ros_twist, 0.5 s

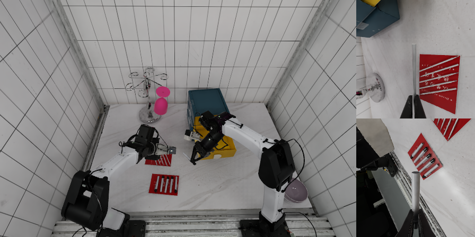R 250 -6 170, -39 59 -71, 49 -52 -70, 9. L 340 153 120, 48 -35 -80, -84 8 -54, 2. Camera -125 73 906, 64 -1 -77, -1 -100 1

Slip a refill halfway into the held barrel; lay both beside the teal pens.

right_twist: {linear: {x: 0.000, y: 0.000, z: 0.000}, angular: {x: 0.00, y: 0.00, z: 0.00}}
right_gripper: {position: 0.000}
left_twist: {linear: {x: -0.030, y: -0.046, z: 0.022}, angular: {x: 0.21, y: -0.47, z: -0.45}}
left_gripper: {position: 0.000}
